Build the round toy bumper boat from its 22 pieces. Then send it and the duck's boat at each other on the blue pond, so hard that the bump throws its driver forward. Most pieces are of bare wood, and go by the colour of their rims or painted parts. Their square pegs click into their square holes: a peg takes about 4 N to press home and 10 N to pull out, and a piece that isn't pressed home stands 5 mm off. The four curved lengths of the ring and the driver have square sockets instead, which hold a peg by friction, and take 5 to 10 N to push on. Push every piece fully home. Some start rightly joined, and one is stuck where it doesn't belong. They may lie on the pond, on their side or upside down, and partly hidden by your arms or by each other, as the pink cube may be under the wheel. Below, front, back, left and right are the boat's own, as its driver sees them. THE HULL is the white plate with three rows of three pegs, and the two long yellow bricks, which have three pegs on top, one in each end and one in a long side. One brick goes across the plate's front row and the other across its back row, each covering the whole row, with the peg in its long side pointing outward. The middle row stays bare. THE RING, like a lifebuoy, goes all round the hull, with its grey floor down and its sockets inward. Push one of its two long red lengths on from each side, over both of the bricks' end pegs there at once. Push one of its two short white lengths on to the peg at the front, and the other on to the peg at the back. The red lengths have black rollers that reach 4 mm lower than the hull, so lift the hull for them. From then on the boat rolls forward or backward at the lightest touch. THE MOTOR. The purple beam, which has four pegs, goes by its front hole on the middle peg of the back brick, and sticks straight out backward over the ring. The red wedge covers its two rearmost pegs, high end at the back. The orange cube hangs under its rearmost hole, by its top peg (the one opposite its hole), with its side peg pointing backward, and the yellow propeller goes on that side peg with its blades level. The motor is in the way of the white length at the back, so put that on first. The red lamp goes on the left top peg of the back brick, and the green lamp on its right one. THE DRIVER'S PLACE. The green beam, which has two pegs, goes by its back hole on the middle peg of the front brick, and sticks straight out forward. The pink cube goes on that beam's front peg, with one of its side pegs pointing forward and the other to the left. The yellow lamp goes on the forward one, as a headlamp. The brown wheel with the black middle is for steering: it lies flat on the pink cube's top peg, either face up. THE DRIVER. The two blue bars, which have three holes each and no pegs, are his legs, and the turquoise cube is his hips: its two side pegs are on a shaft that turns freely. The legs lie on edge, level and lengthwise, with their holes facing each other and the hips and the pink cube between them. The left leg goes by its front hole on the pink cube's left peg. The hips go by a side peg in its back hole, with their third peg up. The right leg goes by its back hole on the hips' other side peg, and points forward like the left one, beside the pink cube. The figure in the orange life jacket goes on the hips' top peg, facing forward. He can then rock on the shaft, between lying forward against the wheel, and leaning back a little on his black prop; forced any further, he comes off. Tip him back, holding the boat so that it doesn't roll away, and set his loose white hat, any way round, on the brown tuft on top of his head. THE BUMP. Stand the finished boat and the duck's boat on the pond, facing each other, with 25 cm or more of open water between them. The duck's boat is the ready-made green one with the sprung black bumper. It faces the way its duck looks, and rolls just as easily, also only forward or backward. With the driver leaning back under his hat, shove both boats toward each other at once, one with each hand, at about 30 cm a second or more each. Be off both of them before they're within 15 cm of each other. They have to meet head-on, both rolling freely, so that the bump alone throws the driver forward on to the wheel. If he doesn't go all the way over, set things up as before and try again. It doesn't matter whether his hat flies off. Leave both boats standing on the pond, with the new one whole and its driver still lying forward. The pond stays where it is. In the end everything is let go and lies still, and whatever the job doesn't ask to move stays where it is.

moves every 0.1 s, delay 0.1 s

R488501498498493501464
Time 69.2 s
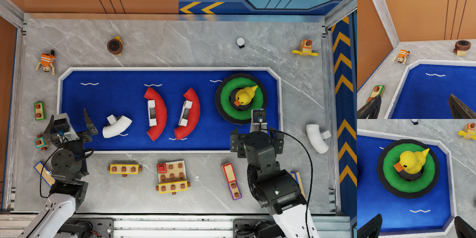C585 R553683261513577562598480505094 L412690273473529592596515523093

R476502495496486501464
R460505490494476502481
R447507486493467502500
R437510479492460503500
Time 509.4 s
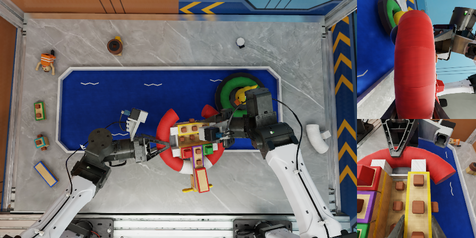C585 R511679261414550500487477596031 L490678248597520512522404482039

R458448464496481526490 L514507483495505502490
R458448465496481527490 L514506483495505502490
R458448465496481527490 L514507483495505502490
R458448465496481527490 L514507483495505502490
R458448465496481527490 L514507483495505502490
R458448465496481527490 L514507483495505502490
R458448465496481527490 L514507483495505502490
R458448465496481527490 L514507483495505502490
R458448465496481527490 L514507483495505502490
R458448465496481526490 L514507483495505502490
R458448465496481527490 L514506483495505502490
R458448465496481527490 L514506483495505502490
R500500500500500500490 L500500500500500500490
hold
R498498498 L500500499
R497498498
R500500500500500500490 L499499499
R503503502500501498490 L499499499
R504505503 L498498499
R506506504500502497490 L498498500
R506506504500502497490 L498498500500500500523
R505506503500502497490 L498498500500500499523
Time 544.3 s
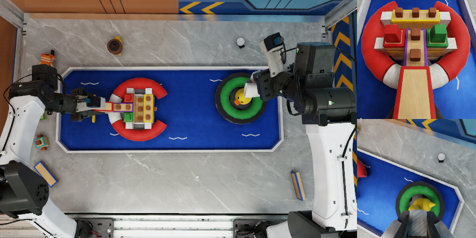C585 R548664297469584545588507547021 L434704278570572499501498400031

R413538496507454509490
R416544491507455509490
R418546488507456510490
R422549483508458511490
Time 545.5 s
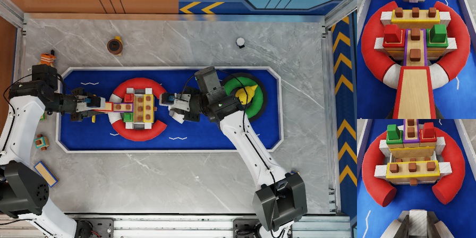C585 R489701279427568503501497600021 L434704278569572499501498400031

R473510497499495505490
R483506497497497505490
R491504497496498504490
R495506496495498504490
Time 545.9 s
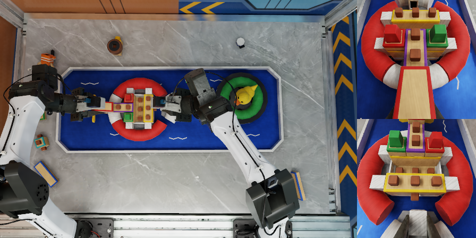C585 R484702279426567503498493600021 L434704278569572499501498400031

R496507495494498503490
R495507494494498503490
R494507494494498503490
R494507494494498503490
R495507494494498503490
R495507494494498503490
R495507494494498503490
R495507494494498503490
R495507494494498503490
R496507495494498503490
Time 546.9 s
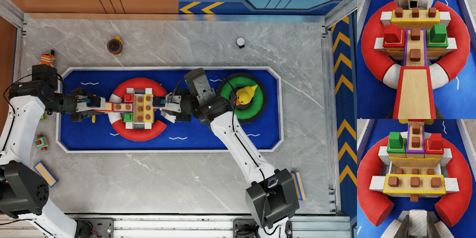C585 R484702279425566502497494600021 L434704278569572499501498400031

R497507495495499502490
R499504496497500501490
R499501497
R500501497
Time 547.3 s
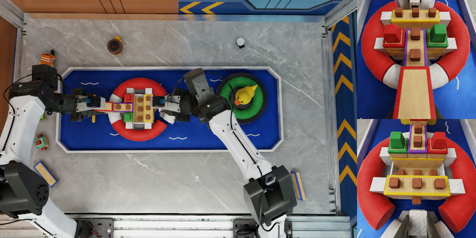C585 R483704279424565500497497600021 L434704278569572499501498400031

R500501498
R501501498
R500501498
R500501498
R500501498
R500501498
R500501498
R500501498
R500501498
R500501498
R501503498499499501490
R503505499499499502490
R499505498
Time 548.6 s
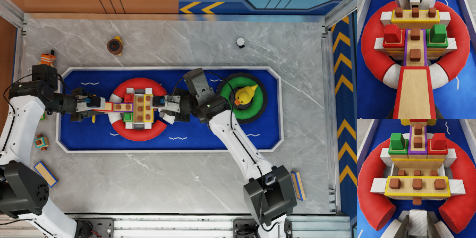C585 R482703278423564499497497600021 L434704278569572499501498400031

R495505497
R493503498
R495504499
R496504499
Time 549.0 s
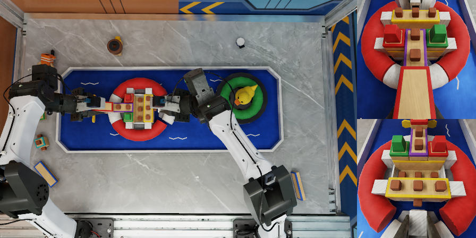C585 R482703278423563499497498600021 L434704278569572499501498400031

R496504499
R495504500501500499490
R494504500
R493504501
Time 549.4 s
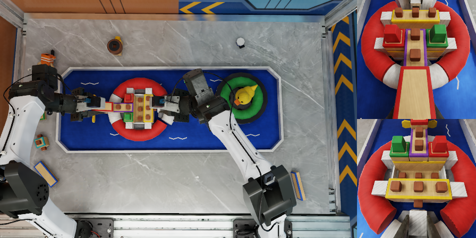C585 R481703278422563499496498600021 L434704278569572499501498400031

R493505501
R492503500501499500490
R490499499501498501490
R490496499502498502490
